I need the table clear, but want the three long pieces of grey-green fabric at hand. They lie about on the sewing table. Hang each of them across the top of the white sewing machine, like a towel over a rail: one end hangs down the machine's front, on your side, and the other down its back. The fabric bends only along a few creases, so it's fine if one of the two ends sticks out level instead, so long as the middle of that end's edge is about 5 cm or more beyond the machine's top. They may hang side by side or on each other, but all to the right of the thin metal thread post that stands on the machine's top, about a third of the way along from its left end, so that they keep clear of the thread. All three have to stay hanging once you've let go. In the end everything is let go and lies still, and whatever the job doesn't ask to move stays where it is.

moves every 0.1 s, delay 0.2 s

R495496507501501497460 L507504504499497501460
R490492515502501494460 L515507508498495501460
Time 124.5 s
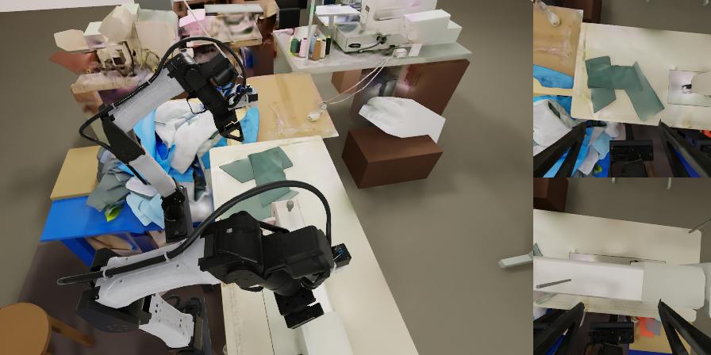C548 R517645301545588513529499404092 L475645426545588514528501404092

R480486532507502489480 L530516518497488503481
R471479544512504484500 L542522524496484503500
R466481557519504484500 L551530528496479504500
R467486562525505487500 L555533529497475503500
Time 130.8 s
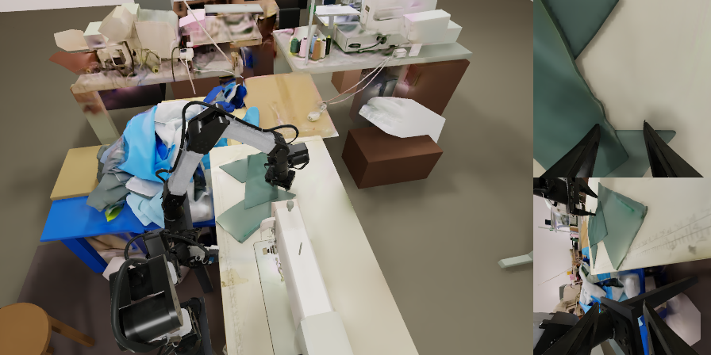C548 R444709368535551579499584446053 L509720427506599516592501461053

L478497467493503502500
L500500500500500500500
L500500500
L502500501
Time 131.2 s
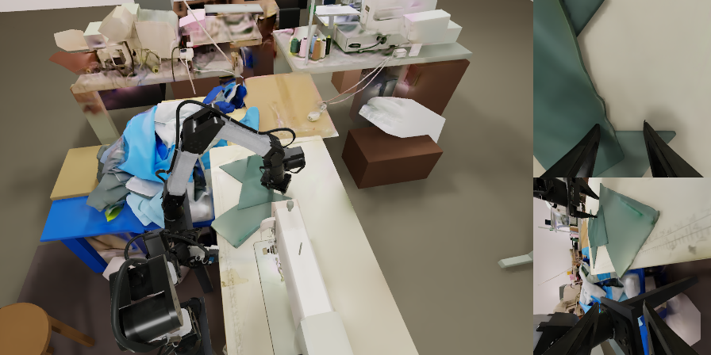C548 R444709368535551579499584446053 L506720424506599516592501462053

L501500498
hold
hold
hold
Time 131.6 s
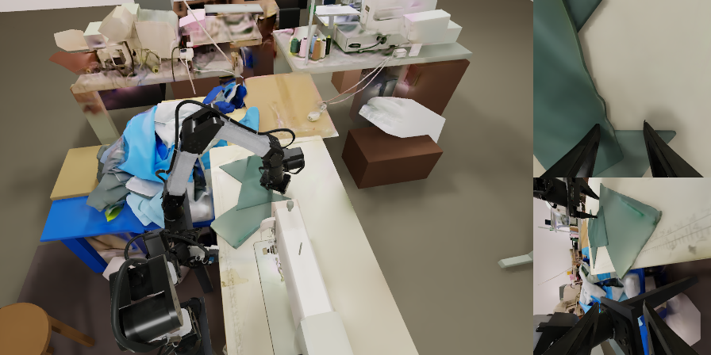C548 R444709368535551579499584446053 L506720424506599516592501462053

hold
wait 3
L499497501501502506500
L497494503503502511500
L496491507507503517500
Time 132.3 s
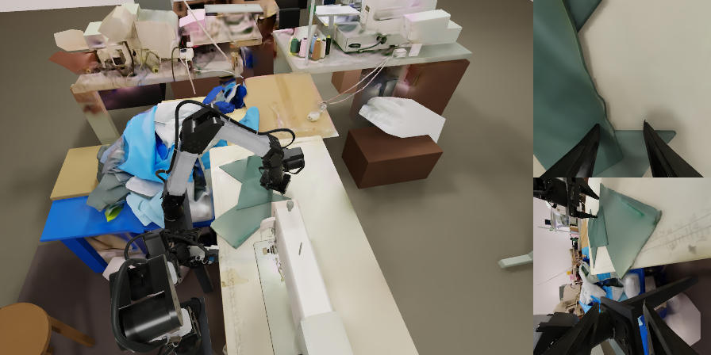C548 R444709368535551579499584446053 L506719424505599516592501462053

L492489511511503521500
L489491512512503520500
L487493513512502517500
L485495508509501511500
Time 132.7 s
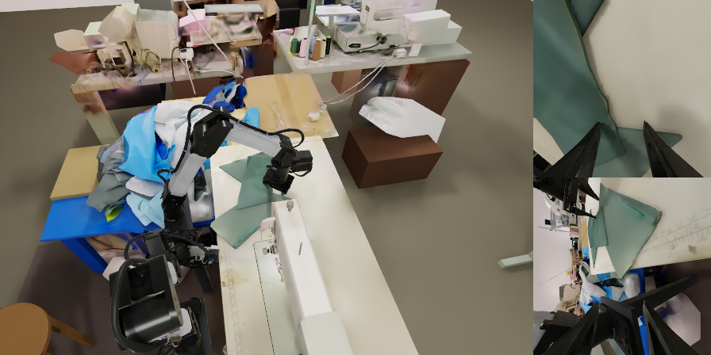C548 R444709368535551579499584446053 L505718424485597520589522459053

L483496504506500508500
L481497501503500506500
L478497499502499506500
L475497496501499506500
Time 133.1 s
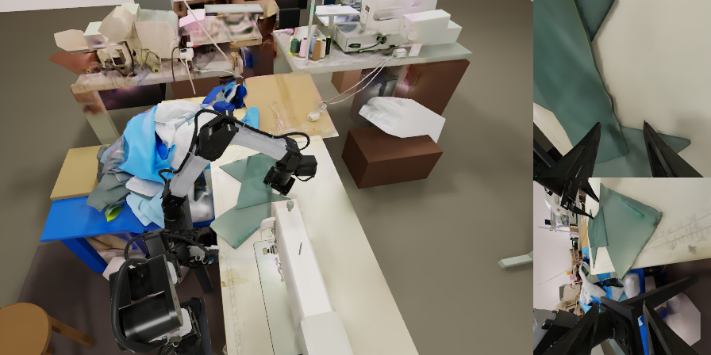C548 R444709368535551579499584446053 L504717424480595526587529460053

L475497494500500505500
L475497492499500505500
L476497491498500505500
L500500500500500500500
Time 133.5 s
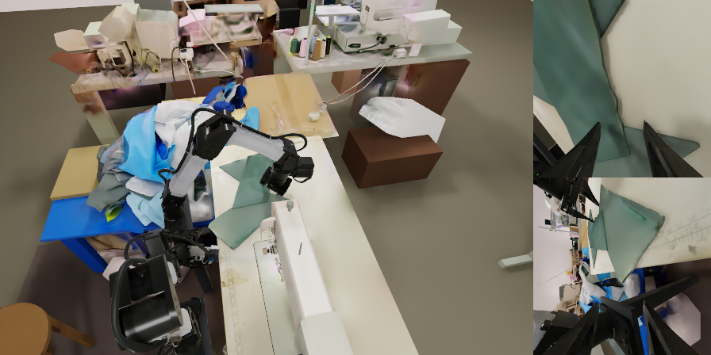C548 R444709368535551579499584446053 L501717424479594528587531461053

L500500500
L502500500
hold
hold
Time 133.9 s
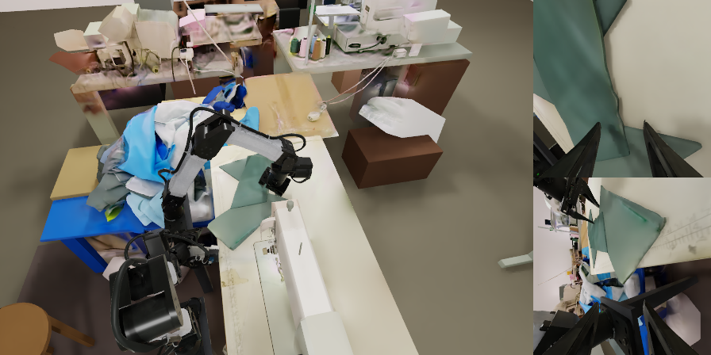C548 R444709368535551579499584446053 L500717424479594528587531462053

hold
hold
L503499499501505498460
L506498498503509495460
L506494497505513493479
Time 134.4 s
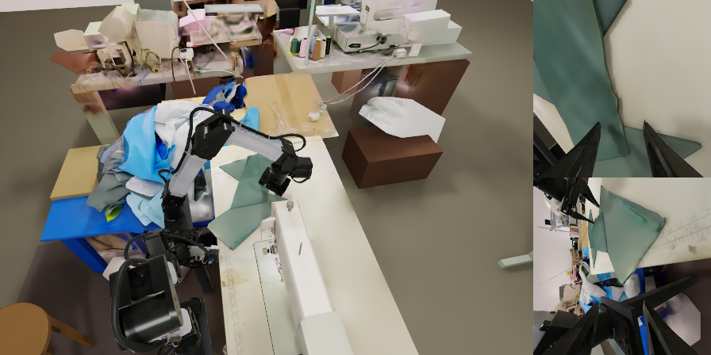C548 R444709368535551579499584446053 L501718424481594528588529462032

L503490497507516492500
L504491497505516491500
L506491497503515489500
L506493496500513488500
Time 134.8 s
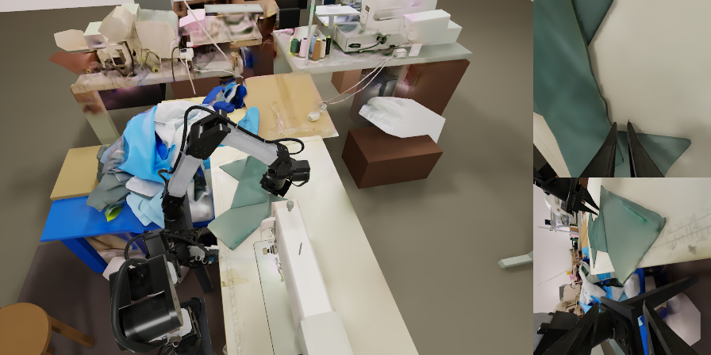C548 R444709368535551579499584446053 L503719423492593536585525454011

L507494496498512487500
L508495496497511487500
L508497495495511487500
L507497494495511488500
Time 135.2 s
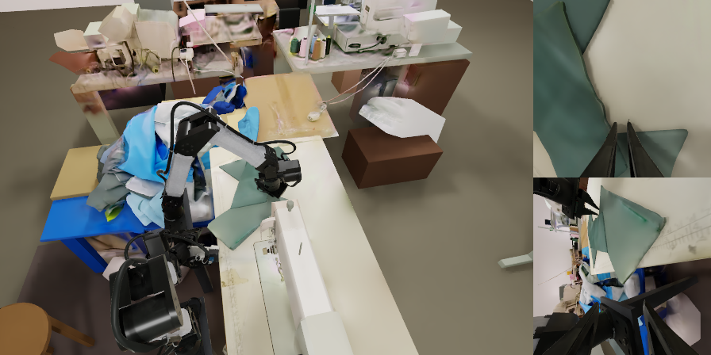C548 R444709368535551579499584446053 L503719424508592539582517445011

L506498493493510489500
L502498491493508492500
L499498489493506495500
L496498488494505498500
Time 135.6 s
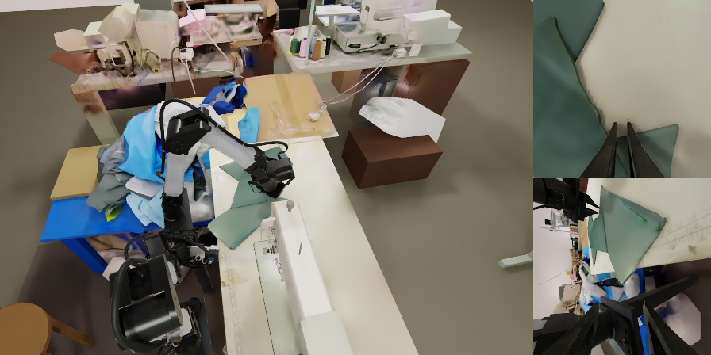C548 R444709368535551579499584446053 L505719424524589538578506438011

L493498486494504499500
L491498484494504499500
L489498483494504500500
L488497483494504500500
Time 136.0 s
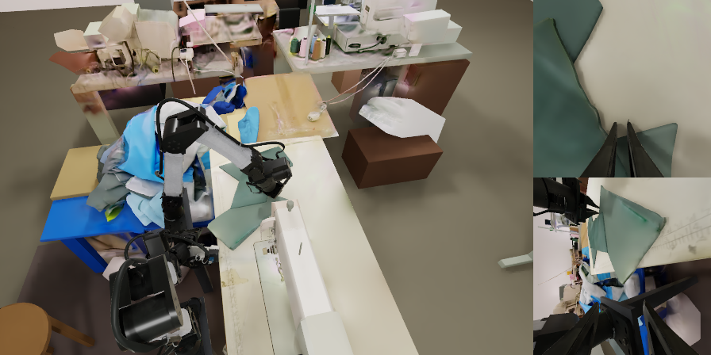C548 R444709368535551579499584446053 L505719424527588539578504437011

L487497482494503501500
L486497482494503501500
L486497482495503501500
L490494485495503501500
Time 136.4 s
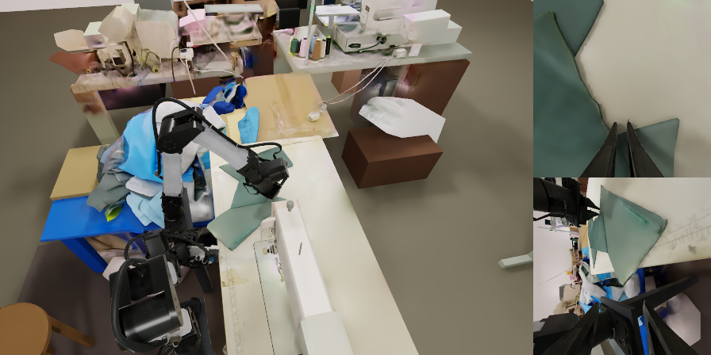C548 R444709368535551579499584446053 L502719422528588537577502437011

L495490488495503501500
L500482492495503501500
L504474495495502500500
L512464508496500498540
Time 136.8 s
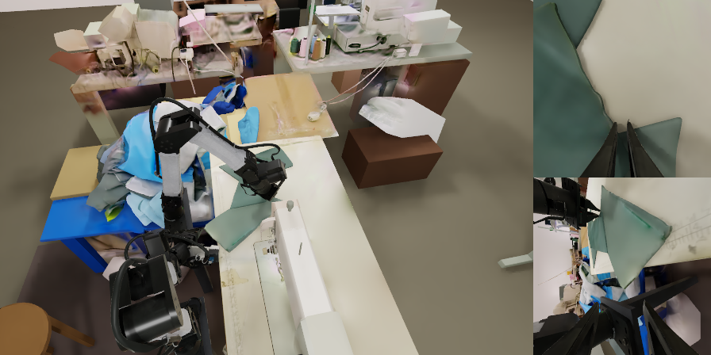C548 R444709368535551579499584446053 L500719421526589537577504436011

L522455521497498494540
L528456546499494491534
L526463564500491492516
L515473574500490495508
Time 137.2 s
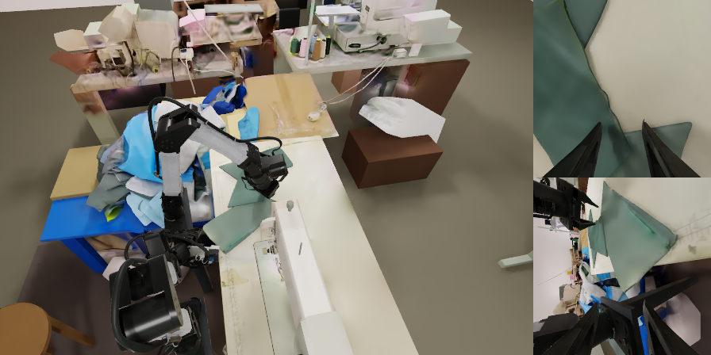C548 R444709368535551579499584446053 L499715424520592533578505438054

L510476576499491496500
L505475574500492495500
L502474573501493494500
L498474562501495495500
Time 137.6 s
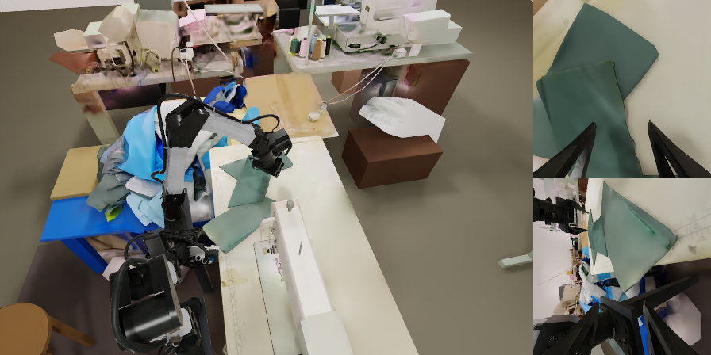C548 R444709368535551579499584446053 L501712448515592535588504452065

L498475555501496495500
L500475540502498495500
L502475531502499495500
L505475519502501495500
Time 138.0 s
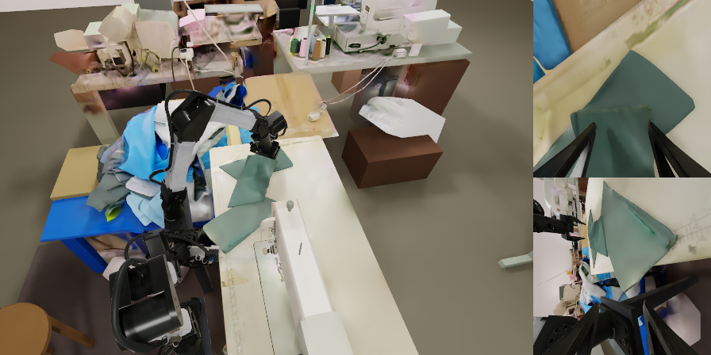C548 R444709368535551579499584446053 L496712470511593536593504462065

L509475512502502494500
L510476508502502494500
L510476507502502494500
L510476508503502495500
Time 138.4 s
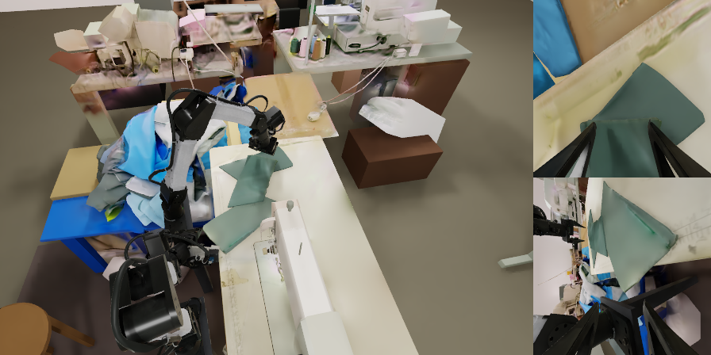C548 R444709368535551579499584446053 L495712472510593536593504463065

L510475508503502495500
L507479506503501495500
L504484504502501496500
L502487502501500497500
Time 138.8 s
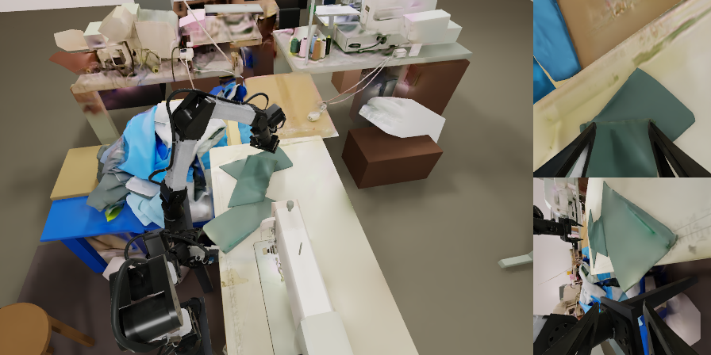C548 R444709368535551579499584446053 L497710473512592536592503462065

L502487502502500497500
L502488501
L501492501
hold
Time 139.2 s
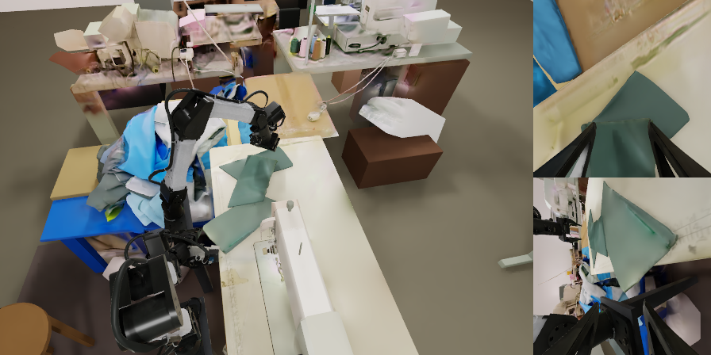C548 R444709368535551579499584446053 L498707474514592537592501462065

hold
L500502500
L500502500
L500502500
L500502500
L500502500
L500502500
L500502500
L499502500
R501504504501502501500 L499502500
R502509507503505501500 L499502499
R503515510504508501500 L499502499
